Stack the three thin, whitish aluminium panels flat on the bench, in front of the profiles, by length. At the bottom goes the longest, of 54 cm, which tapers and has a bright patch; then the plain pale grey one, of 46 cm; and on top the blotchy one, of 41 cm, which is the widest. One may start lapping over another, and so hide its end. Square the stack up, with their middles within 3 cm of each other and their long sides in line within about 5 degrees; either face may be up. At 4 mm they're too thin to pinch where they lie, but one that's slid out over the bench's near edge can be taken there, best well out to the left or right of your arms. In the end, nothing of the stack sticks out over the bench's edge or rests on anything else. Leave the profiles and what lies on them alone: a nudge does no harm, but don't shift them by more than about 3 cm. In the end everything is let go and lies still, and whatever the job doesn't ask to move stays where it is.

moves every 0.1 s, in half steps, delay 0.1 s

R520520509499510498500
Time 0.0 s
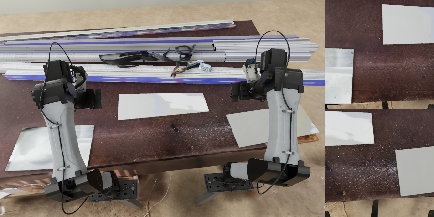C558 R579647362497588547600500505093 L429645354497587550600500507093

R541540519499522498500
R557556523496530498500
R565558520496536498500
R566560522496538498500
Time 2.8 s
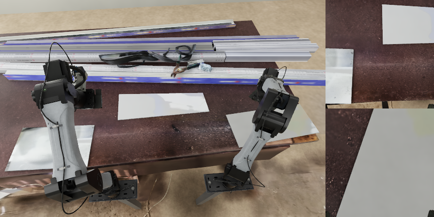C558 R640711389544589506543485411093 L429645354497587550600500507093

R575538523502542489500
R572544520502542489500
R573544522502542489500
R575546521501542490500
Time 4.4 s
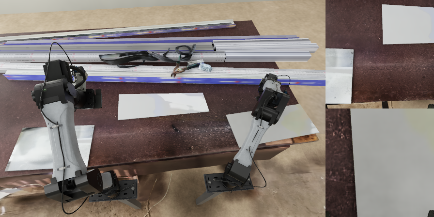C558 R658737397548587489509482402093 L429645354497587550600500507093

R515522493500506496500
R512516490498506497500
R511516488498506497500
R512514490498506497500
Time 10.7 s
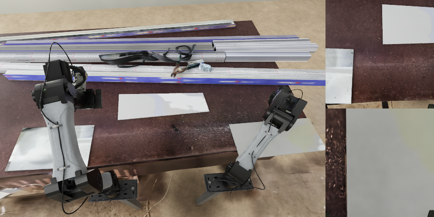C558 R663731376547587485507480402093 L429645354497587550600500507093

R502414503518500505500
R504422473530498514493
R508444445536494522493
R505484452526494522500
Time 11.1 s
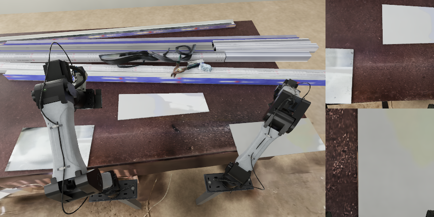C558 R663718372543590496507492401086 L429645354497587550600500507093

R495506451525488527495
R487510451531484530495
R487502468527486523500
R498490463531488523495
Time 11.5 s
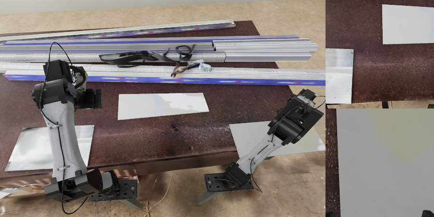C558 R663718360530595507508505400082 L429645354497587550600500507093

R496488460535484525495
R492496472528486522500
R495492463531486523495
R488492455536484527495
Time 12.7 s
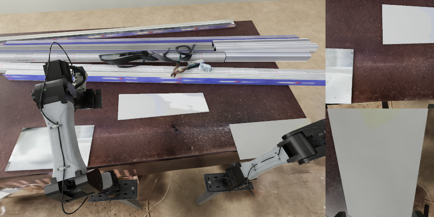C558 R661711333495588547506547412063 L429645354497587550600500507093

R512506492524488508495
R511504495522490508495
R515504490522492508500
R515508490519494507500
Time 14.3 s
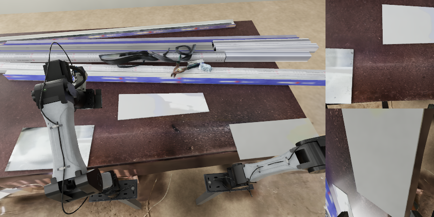C558 R662710326482577561506563423059 L429645354497587550600500507093

R506502501
hold
hold
hold
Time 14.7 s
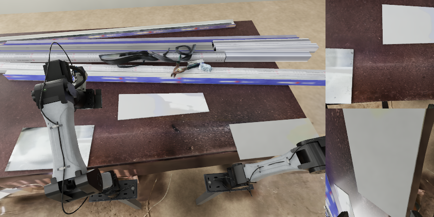C558 R662710326482576562505564423059 L429645354497587550600500507093

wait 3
R500526500514500500500
R500550500530500502500
R494572499542498506500
R485578503549496509500
R485578510553496504500
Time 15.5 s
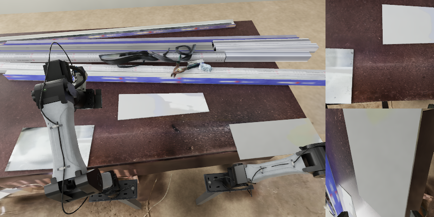C558 R663721325480565574502576434059 L429645354497587550600500507093

R490574514554496499500
R497544514539498494500
R503540519535500492500
R506544525535500492500
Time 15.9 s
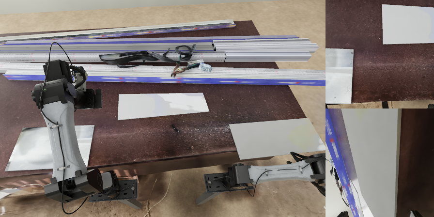C558 R662733326478547586501588452059 L429645354497587550600500507093

R501536521527500494500
R492526539518500498500
R495504555511500495500
R493498574507500500500
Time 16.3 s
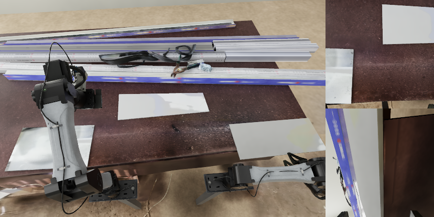C558 R664740329482539590507592462059 L429645354497587550600500507093

R477494586505498511500
R479484563503500515500
R486476533501502513500
R494458516501504509485
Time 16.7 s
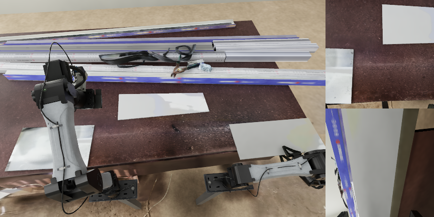C558 R661743339478537591504593463059 L429645354497587550600500507093

R498444511500502504485
R498432511501502502479
R499428510502502499485
R495430510501500502478
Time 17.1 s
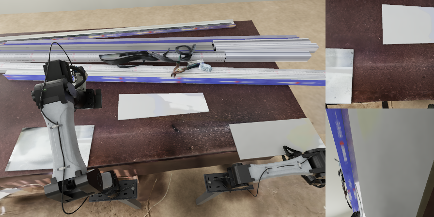C558 R662738339480537591504593463030 L429645354497587550600500507093

R492428510501500502485
R495428510501500502478
R495426510502500499485
R494444509500500500494
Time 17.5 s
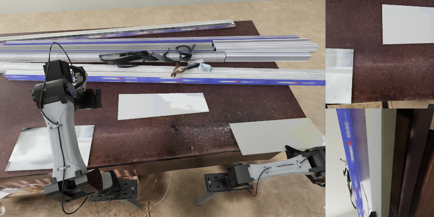C558 R663728340482532593502595468004 L429645354497587550600500507093

R483480504491496501500
R481452512491496501500
R481418519491496501500
R484384527493496500497
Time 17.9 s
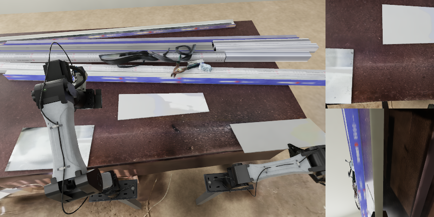C558 R662725340481536591503593464004 L429645354497587550600500507093

R488362534
R492388531
R494426523507502500497
R493454519507502503497
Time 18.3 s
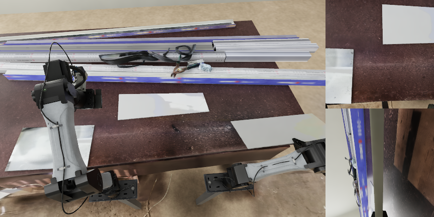C558 R661713342480539590504592461004 L429645354497587550600500507093

R492460517507500503497
R494458516507500500497
R495458518509500499497
R498460516508502497497
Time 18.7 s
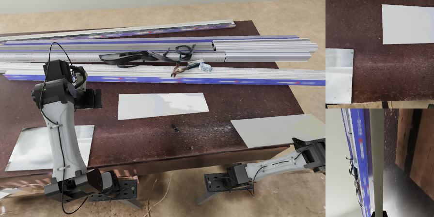C558 R661712343479539589502592460004 L429645354497587550600500507093

R499466513508502497497
R497480507507502500497
R497496502
R496506500
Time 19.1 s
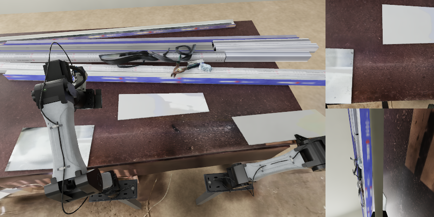C558 R661707345480536591503593463004 L429645354497587550600500507093

R497506499
R497506499
R500506500
R500506500
R500506500
R500506500
R500506500
R500504500
R473500510497500499497
R444496520494500499497
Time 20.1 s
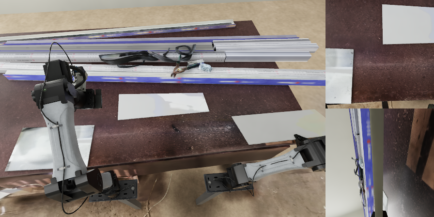C558 R660708345480536591504593464004 L429645354497587550600500507093

R420484528492500503497
R446470520492500503497
R453470519492502503497
R445480519491504501497
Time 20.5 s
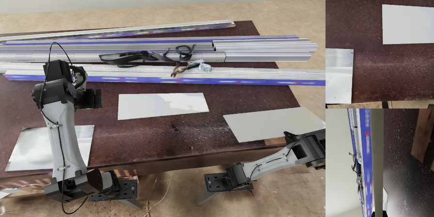C558 R649707349479538590505593462004 L429645354497587550600500507093

R425482524488504503497
R447482517490504506497
R449482516488504508497
R445488519489506505497
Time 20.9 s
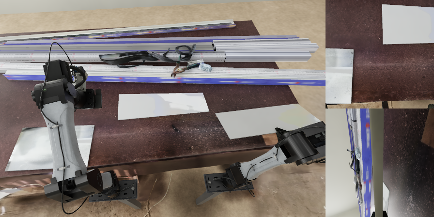C558 R638705353479540589505591460004 L429645354497587550600500507093

R428486525488504503497
R450486518489504505497
R452488514488506508497
R449492516488508503497
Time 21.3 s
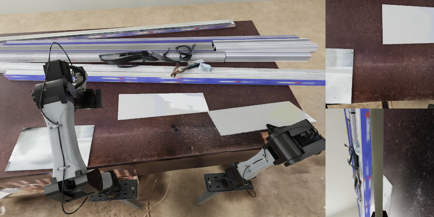C558 R627703357478543588506590457004 L429645354497587550600500507093

R431488523487506501497
R454490518488508503497
R458492515489510505497
R454496518488512503497
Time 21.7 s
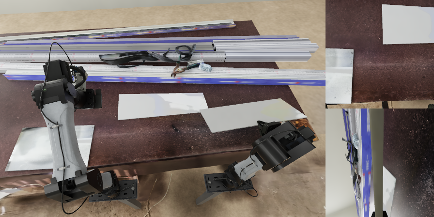C558 R616700361478545586507589455004 L429645354497587550600500507093

R437494524487510501497
R461494518488510503497
R466498517488514503497
R461500520487514499497
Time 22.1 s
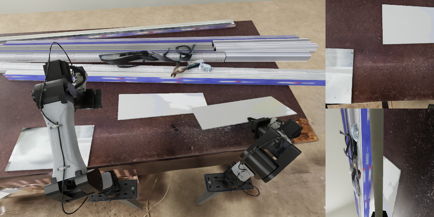C558 R605699365476548585507588453004 L429645354497587550600500507093

R444496527489514498497
R470496519490516499497
R477500520490518499497
R470502524491520497497
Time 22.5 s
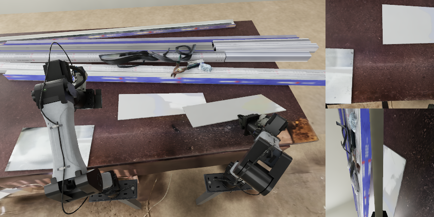C558 R593698368474550583507586450004 L429645354497587550600500507093

R453498530492518495497
R478496521494520494497
R485496524494524494497
R479496530496524493497
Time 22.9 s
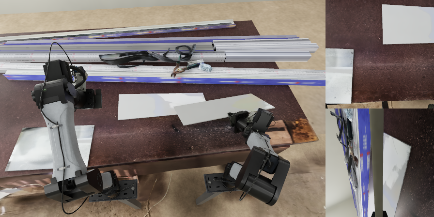C558 R581698371472552581508585448004 L429645354497587550600500507093

R460492538497522492497
R487494528498524494497
R491494530500528493497
R483492537502528492497
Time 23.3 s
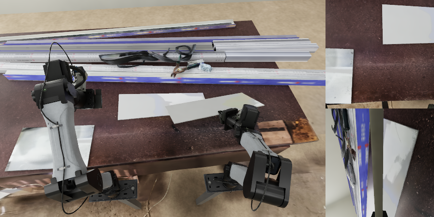C558 R570699374471554579508584446004 L429645354497587550600500507093

R463490543505524492497
R489494535503526493497
R494494539503530493497
R485488547506530491497
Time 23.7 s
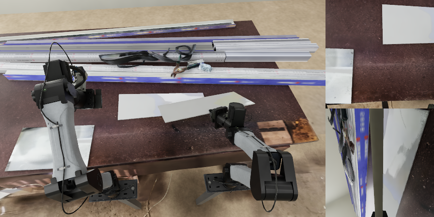C558 R559700377470555578509583445004 L429645354497587550600500507093

R466484555509526492497
R488474551510528494497
R488464560516530495497
R481460567518530495497
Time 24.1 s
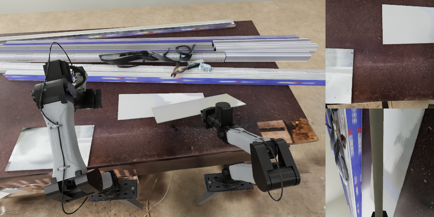C558 R549703379470557576510581443004 L429645354497587550600500507093

R460464571518528495497
R484466560517528496497
R484466560517528496497
R476464566519530497497
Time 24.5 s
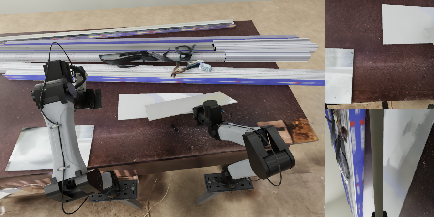C558 R539704383470557577510582444004 L429645354497587550600500507093

R456464571522526498497
R478462562521526499497
R480464561519528497497
R471466566521530499497
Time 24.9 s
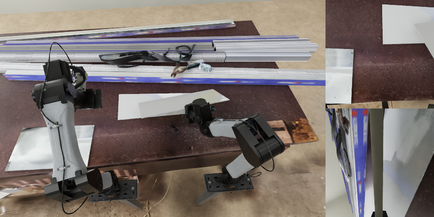C558 R529705387470555578511583445004 L429645354497587550600500507093

R450464570522528500497
R474462559520528501497
R477462560522528500497
R468464565522528500497
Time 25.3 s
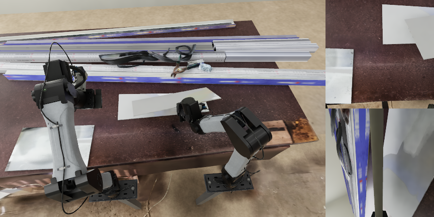C558 R519705391470553579510584447004 L429645354497587550600500507093

R450466570522528500497
R470462557520526501497
R473466558522528500497
R473470562522528500497
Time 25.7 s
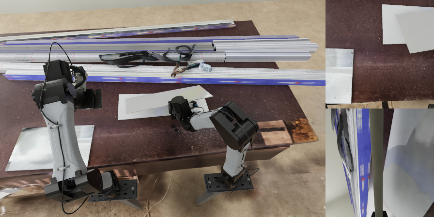C558 R508706395470552580510585449004 L429645354497587550600500507093

R463476564522528500497
R474472555520526501497
R494480547520526501497
R511486543518528503497
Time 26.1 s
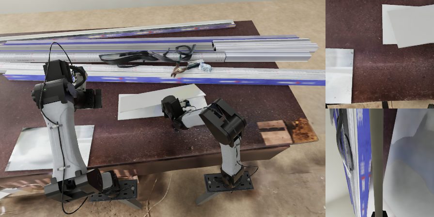C558 R500709398470550581510586451004 L429645354497587550600500507093

R517492541517528501497
R518492539517526501497
R515486538517524501497
R517482537517524501497
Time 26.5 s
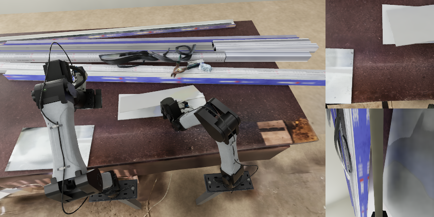C558 R499713399471549582509587451004 L429645354497587550600500507093

R516482535517524501497
R516482535517524501497
R516482535516524499497
R518478536516524499497
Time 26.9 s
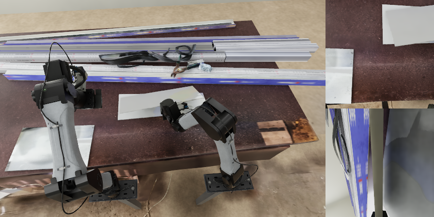C558 R499716399471549582509587451004 L429645354497587550600500507093

R518470536517524501497
R517464537517524501497
R518464536517524501497
R518464536517524501497
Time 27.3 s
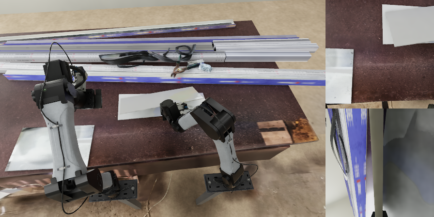C558 R499717400471549582509587451004 L429645354497587550600500507093

R518466536517524501497
R519470530514524500497
R523482521511520498497
R523492514505516497497
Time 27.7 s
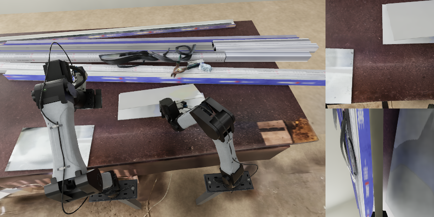C558 R499713403474544586504590456004 L429645354497587550600500507093

R520498509504512495497
R513498506502508496497
R509500503
hold
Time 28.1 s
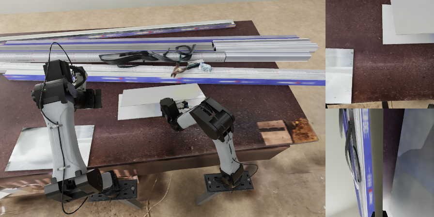C558 R501713404479543588504590457004 L429645354497587550600500507093

hold
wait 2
R500512500
R500522500
R500528500
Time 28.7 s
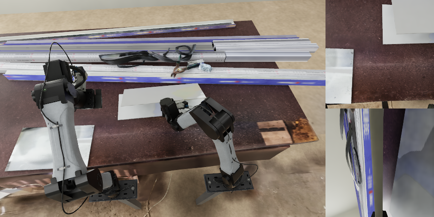C558 R501714404480543588504590457004 L429645354497587550600500507093

R500522500
R500516500
R500512500
R500516500
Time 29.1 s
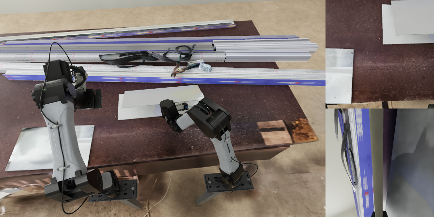C558 R501717404480543588504590457004 L429645354497587550600500507093

R502520499500500500497
R501520497
R502514499
R500506500
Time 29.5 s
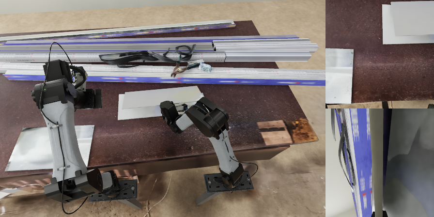C558 R501720404480544588504590456004 L429645354497587550600500507093

hold
hold
hold
R500498500501500502540
R500500500501500502540
